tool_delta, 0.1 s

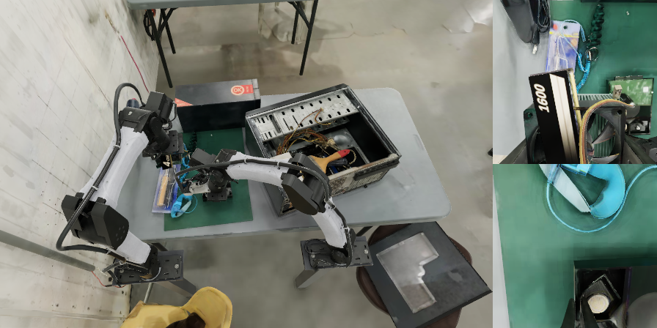R -131 924 398, -27 96 -2, -14 -2 99, 3. L -261 760 488, -5 95 30, 99 1 12, 75. Camera 979, -1 87 50, 100 1 0

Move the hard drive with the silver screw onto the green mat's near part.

R505470507500498502497 L500500500500500500493
